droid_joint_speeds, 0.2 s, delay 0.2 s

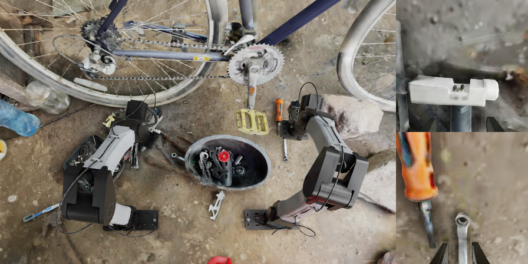R joints -16 105 64 -43 -1 -9, 329 -352 18, 12 -1 -99, -12 -99 -1, 24. L joints -8 96 56 -40 4 22, 310 207 28, 16 -9 -98, -50 -87 0, 48. Camera 50 19 910, 31 -1 -95, -1 -100 1

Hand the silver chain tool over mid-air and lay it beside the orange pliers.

[0.00, 0.00, 0.00, 0.00, 0.00, 0.00, 0.73, 0.00, 0.01, 0.06, -0.04, 0.00, 0.00, 0.53]
